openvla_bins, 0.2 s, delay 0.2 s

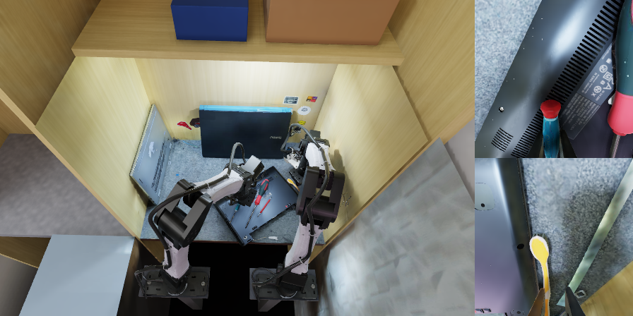R 248 96 1061, -1 54 84, 85 -44 29, 17. L 15 159 1022, 5 42 91, 90 37 -22, 13. Camera 973, 2 -56 -83

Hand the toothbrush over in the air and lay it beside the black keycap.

128 128 128 128 128 128 47 128 128 128 128 128 128 0
